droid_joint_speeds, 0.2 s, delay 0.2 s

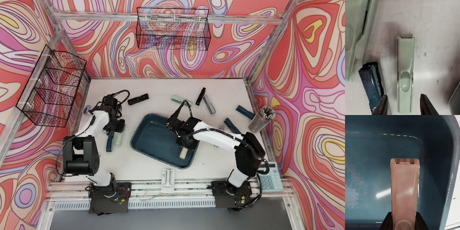R joints 52 96 72 -65 7 75, 201 -81 90, 11 -7 -99, -39 -92 2, 25. L joints -2 91 62 -51 0 4, 305 294 73, 16 -2 -99, -10 -99 0, 40. Camera -156 26 980, 52 -3 -85, -2 -100 3

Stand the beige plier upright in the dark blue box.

[-0.02, 0.01, 0.01, -0.01, -0.02, 0.00, 0.92, 0.00, 0.00, 0.00, 0.00, 0.00, 0.00, 0.58]
